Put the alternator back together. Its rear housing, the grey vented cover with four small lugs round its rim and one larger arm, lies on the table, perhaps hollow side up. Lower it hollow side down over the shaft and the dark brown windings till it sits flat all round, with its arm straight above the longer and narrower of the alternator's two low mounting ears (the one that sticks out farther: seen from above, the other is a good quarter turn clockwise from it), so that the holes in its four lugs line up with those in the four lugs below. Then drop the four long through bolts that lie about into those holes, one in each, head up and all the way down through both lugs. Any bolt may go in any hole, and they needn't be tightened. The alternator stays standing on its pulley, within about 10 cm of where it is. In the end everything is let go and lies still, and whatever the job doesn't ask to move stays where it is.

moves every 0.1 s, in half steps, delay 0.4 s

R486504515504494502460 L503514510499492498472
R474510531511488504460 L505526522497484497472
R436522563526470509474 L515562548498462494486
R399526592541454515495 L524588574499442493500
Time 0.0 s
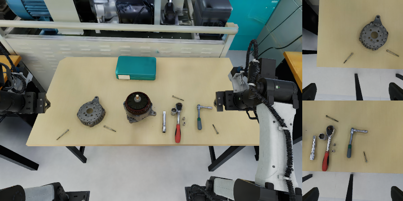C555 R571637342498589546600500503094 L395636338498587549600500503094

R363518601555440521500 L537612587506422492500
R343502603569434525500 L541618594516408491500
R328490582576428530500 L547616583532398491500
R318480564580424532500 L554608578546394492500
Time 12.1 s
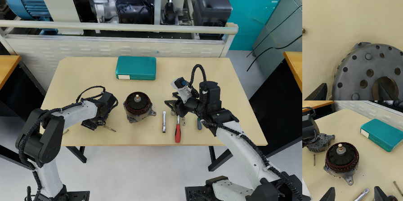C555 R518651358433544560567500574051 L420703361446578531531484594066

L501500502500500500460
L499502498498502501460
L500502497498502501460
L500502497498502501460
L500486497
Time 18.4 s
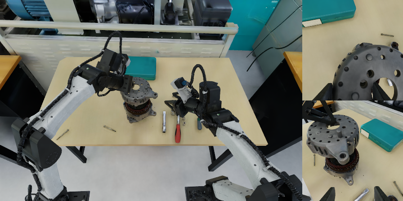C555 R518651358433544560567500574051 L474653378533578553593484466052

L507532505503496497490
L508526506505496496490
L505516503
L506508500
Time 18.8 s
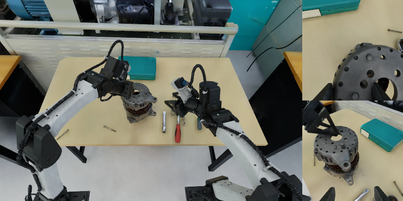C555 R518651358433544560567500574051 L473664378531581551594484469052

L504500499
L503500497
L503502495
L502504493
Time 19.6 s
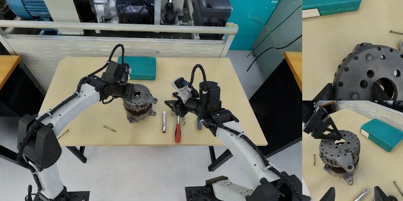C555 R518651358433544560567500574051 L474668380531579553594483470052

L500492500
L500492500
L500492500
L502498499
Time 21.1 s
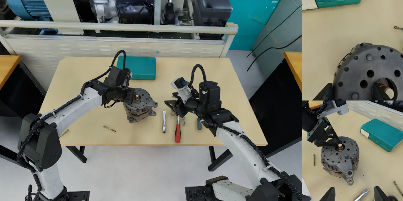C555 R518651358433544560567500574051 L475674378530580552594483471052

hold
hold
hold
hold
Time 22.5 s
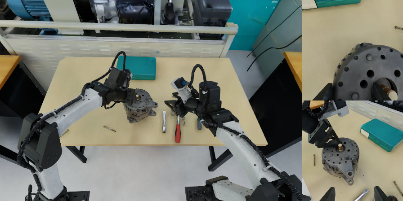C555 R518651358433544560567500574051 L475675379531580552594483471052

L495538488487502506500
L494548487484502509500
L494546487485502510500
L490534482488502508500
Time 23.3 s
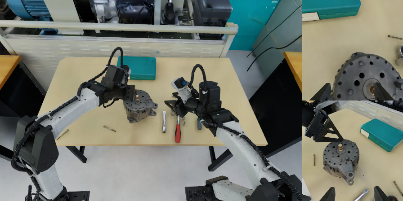C555 R518651358433544560567500574051 L475669380533575557594481470056

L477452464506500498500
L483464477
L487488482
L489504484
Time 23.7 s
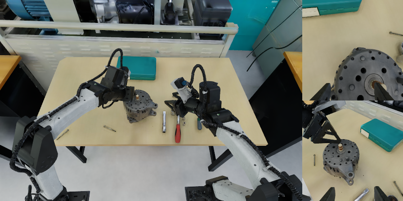C555 R518651358433544560567500574051 L474669378533576556594481470056

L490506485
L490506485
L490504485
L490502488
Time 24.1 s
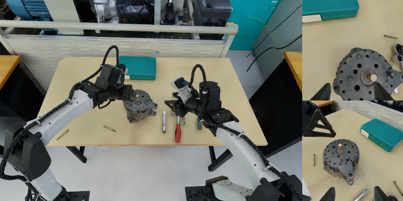C555 R518651358433544560567500574051 L473663376535573559593480469056

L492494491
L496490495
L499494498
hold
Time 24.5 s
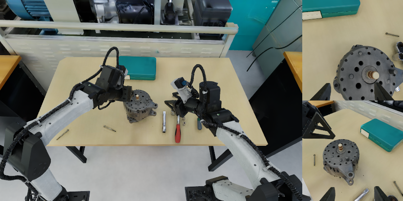C555 R518651358433544560567500574051 L472665375534575557593481470056

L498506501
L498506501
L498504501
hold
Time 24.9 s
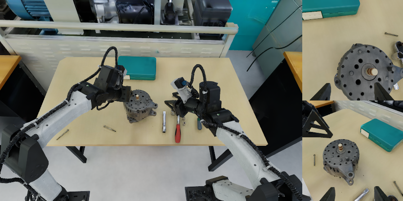C555 R518651358433544560567500574051 L471663374534574558593481470056

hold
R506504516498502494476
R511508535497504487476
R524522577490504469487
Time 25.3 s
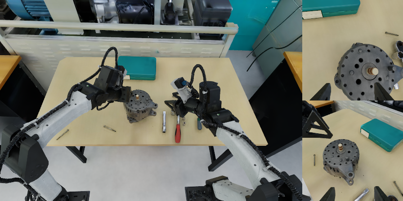C555 R518651358433544560567500574051 L471663374534574558593481470056

R535528612487504454500
R555548632482502439500
R571576626476498431500
R583606603467490428500
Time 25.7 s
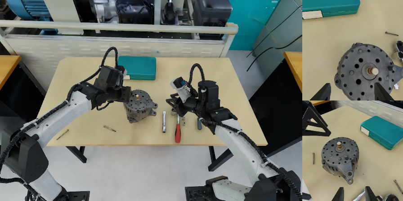C555 R518653360434548559567500575028 L471663374534574558593481470056

R590624586460484426500
R596636560454476428500
R599640542450472432500
R590632513452472444500
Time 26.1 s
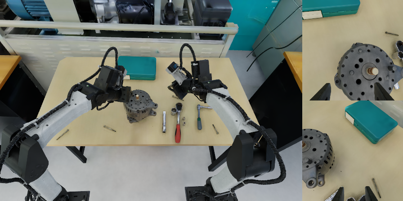C555 R522657381447564556567490574028 L471663374534574558593481469056

R579622493454472452500
R550590475463478469500
R529562475472484479500
R518534474480490488500
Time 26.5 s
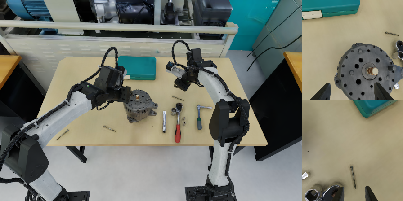C555 R535679400471588537554483582028 L471663374534574558593481469056

R513516481486494493500
R510512484490496495500
R511512485490498495500
R511514485490498495500
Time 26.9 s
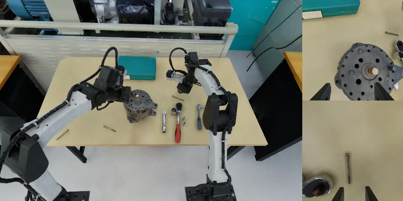C555 R541692401481595523545488589028 L471663374534574558593481469056

R510512484489498496500
R508512488490500498500
R506510492493500498500
R506506495
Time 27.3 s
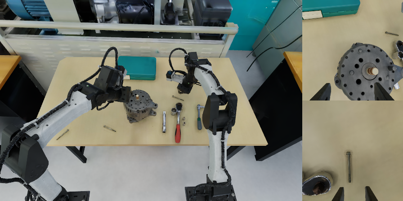C555 R541692400482596521543488590028 L471663374534574558593481469056

R506502498
hold
hold
hold
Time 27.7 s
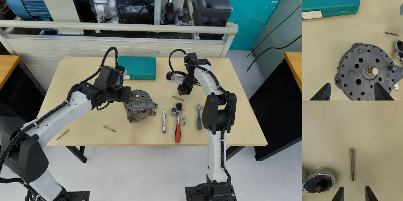C555 R542694398483597517542491590028 L471663374534574558593481469056

hold
hold
R495516504498500501500
R494532505496500501500
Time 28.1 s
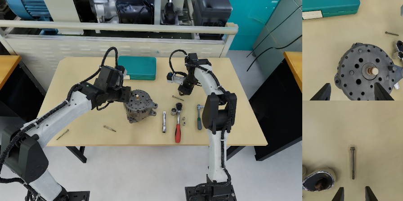C555 R543694398483597516542492590028 L471663374534574558593481469056

R491562508492500499500
R488582510489498499500
R486576512489498499500
R486560512494498500500
R487534509
R487520506500498500500
R488512508
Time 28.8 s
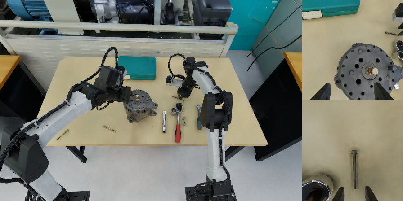C555 R543704398484598510542497591028 L471663374534574558593481469056

R488512508
R490510503
R489510502
R489510502
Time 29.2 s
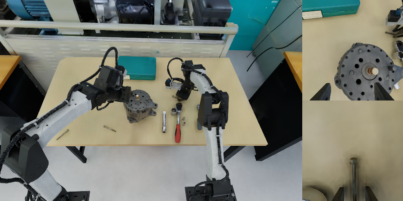C555 R543709399484599507542500591028 L471663374534574558593481469056

R489510502
R491510502
R493510501
R493510501
R494510500
R494510500
R494510500
R494510500
R494508500
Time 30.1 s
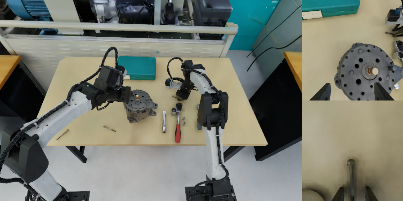C555 R543710399485599508542499591028 L471663374534574558593481469056

R494508500
R494508500
R496510498
R496508498
R497508497
R497508497
R497508497
R497506497500500500473
R497502497501500502473
R502502499500500500489
R506502498
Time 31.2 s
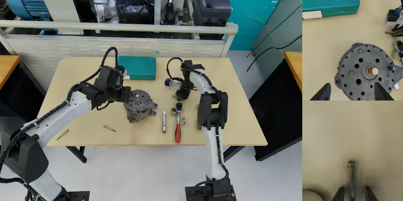C555 R542710400485598508541499591028 L471663374534574558593481469056

R506502498
R506502498
R510490497501502502498
R513476497503504500498
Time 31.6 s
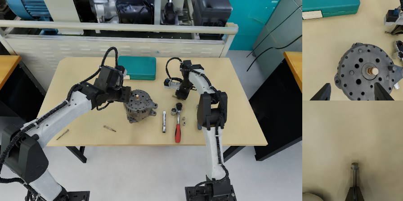C555 R541710400484598508541499591003 L471663374534574558593481469056

R516452494507504502498
R519426492510504502498
R519420492511504501498
R519412492513504502498
R503400492516504510498
R491390492520502517498
R456358488531500539498
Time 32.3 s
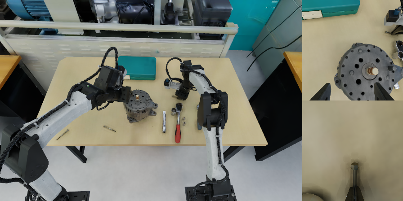C555 R541709400484598509541498591003 L471663374534574558593481469056

R429330485539500561498
R402302478548498580498
R384286481554496591498
R378286481556492597498 L516494507502506493476
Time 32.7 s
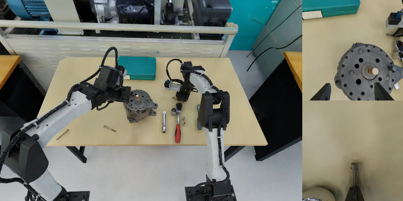C555 R541708396483598508541500591003 L471663374534574558593481469056

R375290478555488598498 L532486512501510486476
R390304479550484589498 L573462524504526468488
R407312480545484580498 L612432533507540449500
R434330488539486564498 L636404536511552436500
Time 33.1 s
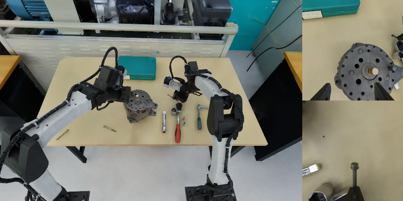C555 R529693389454587521541500591003 L471663374534574558593481469051

R456348488534488549498 L641392532514560430500
R475370492528490536498 L624422525511548446500
R487388490524492525498 L609458523509536461500
R492398488521494519498 L583482513505522475500
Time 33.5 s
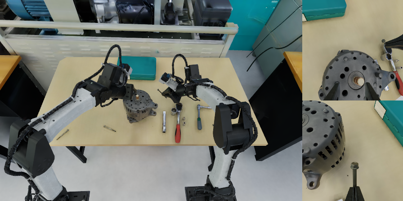C555 R515681385429564529538500593003 L478663376544572554589473463033

R497406487519496516498 L563490509501514483500
R498408486517496514498 L544480499502510487500
R500410484517496514498 L530468498505508488500
R500414487518496511498 L520464496505506488500
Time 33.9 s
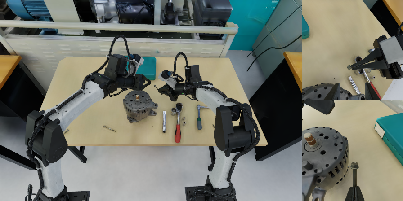C555 R509673386419550531535499594003 L497655384571554544569455444033

R503432492515498508498 L517468496504506489500
R505460496508500503498 L517470496502506490500
R504486499 L516470494502506490500
L515474495503506492500
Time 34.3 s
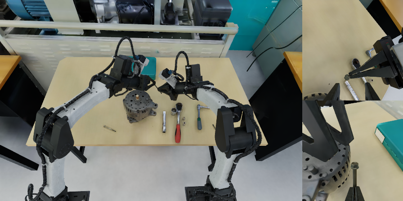C555 R508668385417546531534498594003 L501658385574553542567453442033

R503502503 L512486495500504494500
R503502503 L507494496
R503502503 L504496499
R503502503
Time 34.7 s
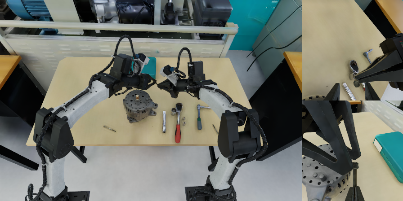C555 R508661383415541532532494594003 L502655385576551542565452441033

R503502503 L498504501
R503502503 L498506501
R503502503 L498504501
R503502503 L498506501
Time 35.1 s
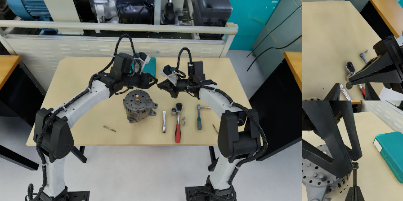C555 R508661383415541532532494594003 L504653385577549541563450440033

L498506501
L498504501
L498506501
hold
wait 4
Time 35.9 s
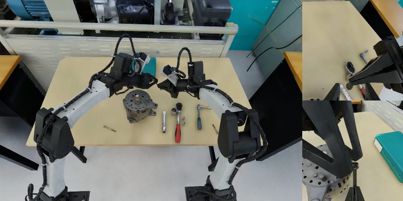C555 R508661383415542532532494594003 L504653385577549540563450440033

L500506503
L501510504
L502512506
L502512506
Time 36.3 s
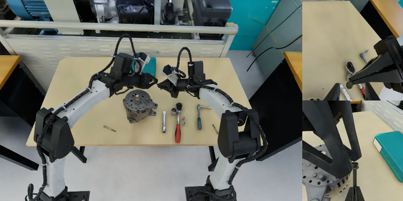C555 R508661384415542532533494594003 L504653385577549540563450440033

L504508505
L503502503
hold
hold
hold
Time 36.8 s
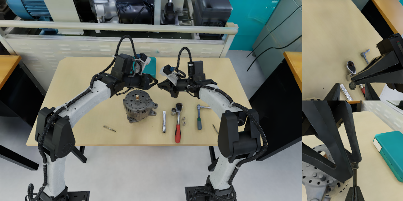C555 R508661384415542532533494594003 L504655385577550540563450440033

hold
L501502502500500500468
L500502500498500501468
L500504500498500501488
L500502500498500501494
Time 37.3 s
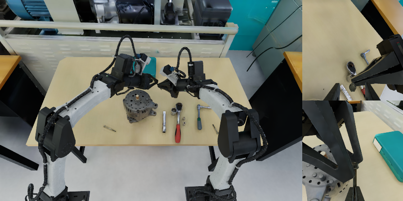C555 R508661384415542532533494594003 L504655385577549540563450440033

L500504500498500501494
L500502500498500501494
hold
hold
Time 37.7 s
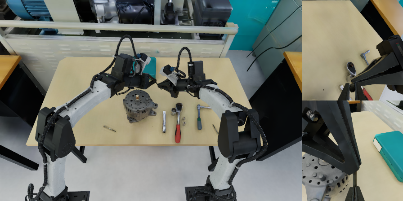C555 R508661384415542532533494594003 L504655385577549540563450440008

hold
hold
L497502500
L497502500
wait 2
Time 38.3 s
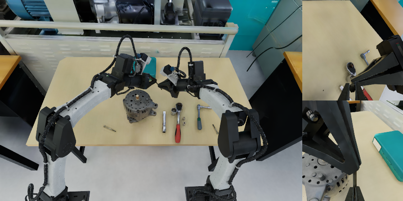C555 R508661384415542532533494594003 L505655386577549540563450440008

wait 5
R499502498500500500516
R499502498500500500516
R499502498500500500513
hold
L500494503
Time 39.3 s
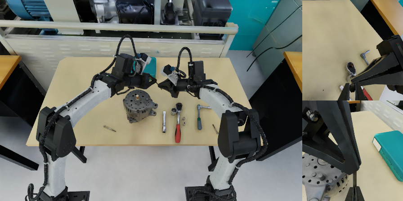C555 R508661384415542532533494594003 L505655386577549540563450440008

L501494502
R517494496 L501494502
R533486490 L501494502
R542482485 L500494503
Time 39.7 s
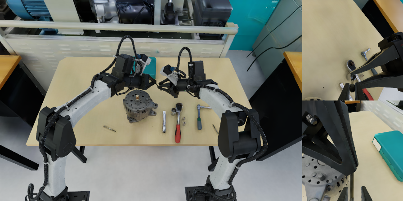C555 R508661384415542532533494594018 L504656385577551539563450441008

R546476479 L500494503
R547480478499504498509 L487488509507500502494
R549484477496510495509 L475482514511502504494
R584504472490530485506 L441464524521500519494
R622530467482546476500 L405448534531500534494
R654554458474562467500 L386450529534498555493
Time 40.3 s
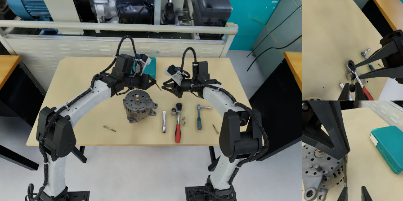C555 R514663385417544534536495593020 L504656385577551539563450441008

R667564452467570462500 L379464519534496571494
R667570436465572462500 L395500500524498574494
R665570425462572462500 L408534492514500572494
R662572409462572462500 L433544483506500553494
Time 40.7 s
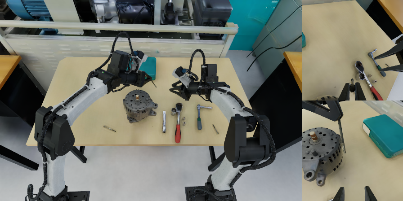C555 R527665382425551543548496588027 L497653390572553544567460438008

R657570397462570462500 L454536484504502536494
R649568382460570463500 L471522485503502521494
R642562373460568463500 L479512484500502513494
R621560380461560467500 L485492486502502509494
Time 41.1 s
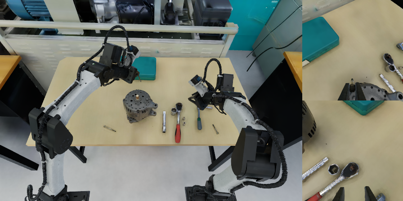C555 R551675375453569555574497567027 L483653394553565554576491436008

R604558387462552472500 L487488485
R571552423466536482500 L487488485
R543546452470524489500 L488486486
R522530471479514494500 L490486485
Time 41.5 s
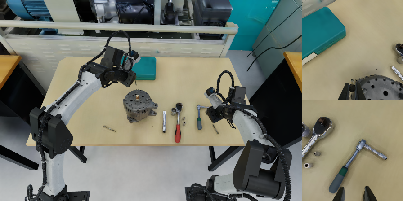C555 R573685360484584552591491542027 L480658394547570554576499435008

R513522475485510497500 L491484487
R510506481492508497500 L494486487
R508502482493508498500 L496492493
R507502484493508498500 L499502496
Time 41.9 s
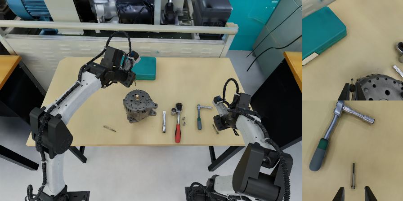C555 R583691352499591542595488529027 L480658394546571554576500435008

R507502484493508498500 L500508500
R507500486496506498500 L500510500
R505500490 L501506502
R503498495 L501506502
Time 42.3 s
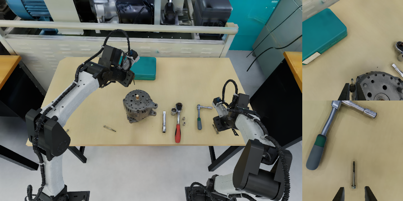C555 R583694351499592539595489529027 L479655392546570555576502435008

R502498496 L503504503
R500496497 L501504502
R500496497 L501504502
L500504503
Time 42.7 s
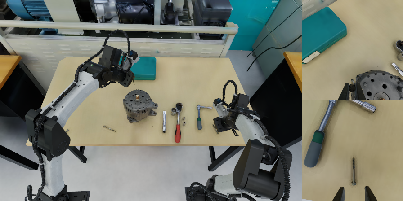C555 R584694349501593536596489527027 L478656392545571554576501435008

L501504502
L501504502
R499504498 L501504502
R499504498 L501504502
